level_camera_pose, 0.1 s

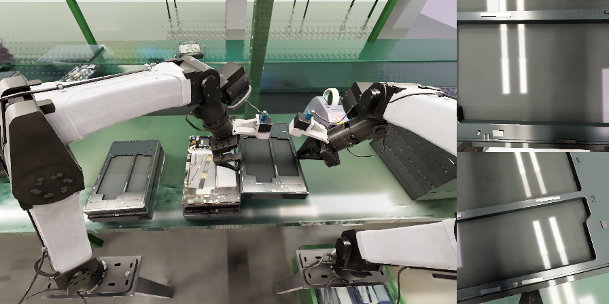R 199 405 325, -61 78 12, 20 0 98, 0. L 24 400 328, 38 92 -1, -2 0 -100, 94. Camera 557, 0 77 64, 100 -1 0
R550601331439578512520500598000 L506600332538592499498500400094

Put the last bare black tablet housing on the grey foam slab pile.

R540594330429569513517500598000 L507595332548587500495503400094
